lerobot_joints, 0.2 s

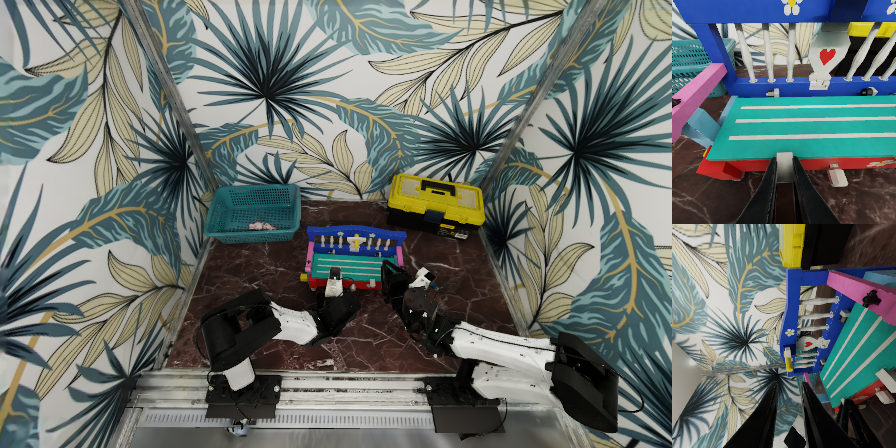R joints 54 66 24 32 38 98, 283 -90 214, 95 27 -14, -15 0 -99, 26. L joints -60 97 34 27 -52 -29, 294 56 90, 93 -4 -38, -5 -100 -1, 16. Camera -114 68 893, 63 -1 -78, 0 -100 2
{"right_j1.pos": 54.1, "right_j2.pos": 65.8, "right_j3.pos": 24.1, "right_j4.pos": 32.0, "right_j5.pos": 38.1, "right_j6.pos": 97.9, "right_grip.pos": 28, "left_j1.pos": -60.1, "left_j2.pos": 97.0, "left_j3.pos": 33.9, "left_j4.pos": 27.4, "left_j5.pos": -51.8, "left_j6.pos": -29.0, "left_grip.pos": 17}

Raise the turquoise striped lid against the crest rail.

{"right_j1.pos": 54.1, "right_j2.pos": 65.8, "right_j3.pos": 24.1, "right_j4.pos": 32.0, "right_j5.pos": 38.1, "right_j6.pos": 97.9, "right_grip.pos": 29, "left_j1.pos": -58.6, "left_j2.pos": 90.3, "left_j3.pos": 40.8, "left_j4.pos": 6.7, "left_j5.pos": -47.5, "left_j6.pos": -33.6, "left_grip.pos": 14}
